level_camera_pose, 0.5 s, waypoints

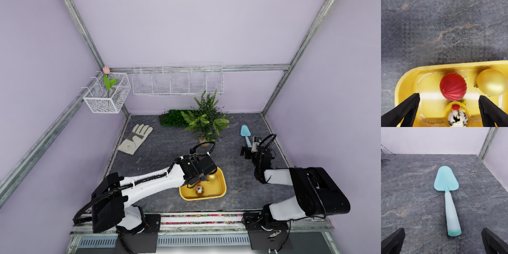R 376 718 438, 12 40 91, 99 -6 -11, 93. L 19 682 258, 7 91 42, 100 -8 -1, 74. Camera 791, 0 77 64, 100 0 0
R594680359512540591599494489093 L505670314507591542600492499074

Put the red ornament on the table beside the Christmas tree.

L507671311506594535600494499074
